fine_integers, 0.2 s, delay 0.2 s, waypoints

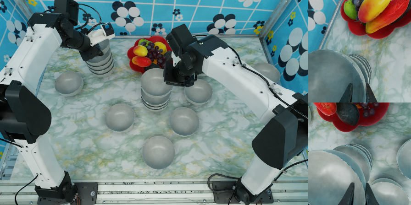R 365 -62 153, 23 27 -94, -1 -96 -28, 16. L 499 211 175, 41 -30 -86, -86 -44 -25, 18. Camera 4 -2 711, 45 0 -89, -1 -100 -1
36493,-6153,15289,-28412,542,-3258,1628,49896,21131,17453,25148,-16380,8146,1827

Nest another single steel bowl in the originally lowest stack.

36235,-5987,15083,-28483,657,-3322,0,49955,21911,18391,25556,-16142,8504,0
